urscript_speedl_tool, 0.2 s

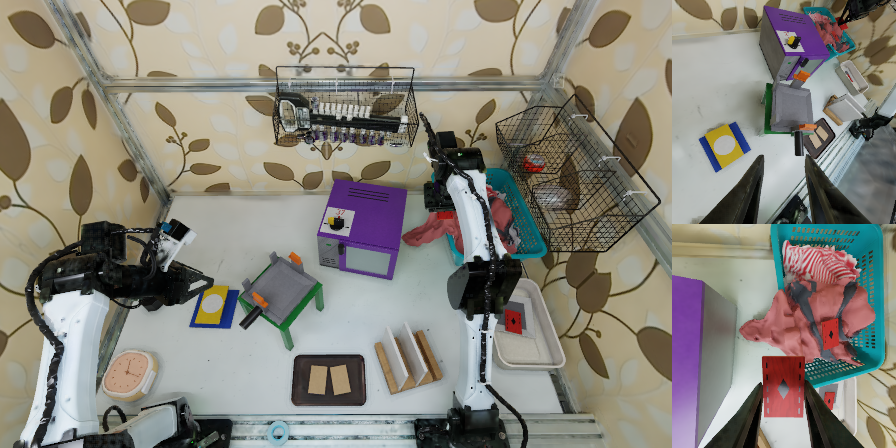R 276 693 615, 23 92 33, 97 -20 -11, 39. L -280 624 364, 61 67 41, 76 -34 -56, 40. Camera 907, -1 78 63, 100 1 0

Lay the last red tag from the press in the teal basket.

speedl(in_tool([0.139, 0.127, 0.197, -0.67, 0.37, 0.38]), a=5) # right
rq_move(185) # right
speedl(in_tool([0.000, 0.000, 0.000, 0.00, 0.00, 0.00]), a=5) # left
rq_move(147) # left
